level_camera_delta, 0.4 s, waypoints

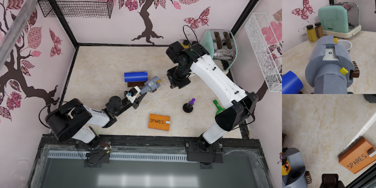R 153 648 385, -10 99 6, 49 10 -86, 11. L -6 717 384, 77 6 64, 63 15 -76, 34. Camera 875, -2 89 46, 100 2 0

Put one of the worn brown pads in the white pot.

R534519534503495504496 L479502520500491500466
